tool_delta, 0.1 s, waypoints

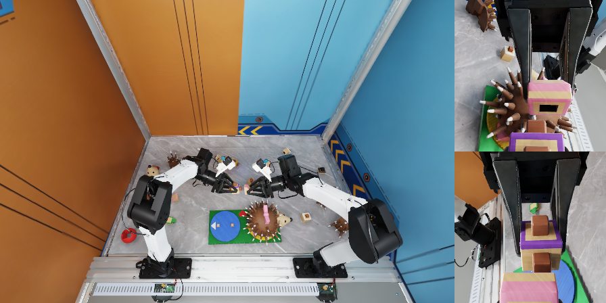R 89 691 374, -94 33 -8, 13 58 80, 31. L 28 701 388, 92 27 -30, -10 -56 -82, 31. Camera 884, 0 76 65, 100 1 0

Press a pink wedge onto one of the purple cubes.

R500500500500501500469 L502509498496503498469
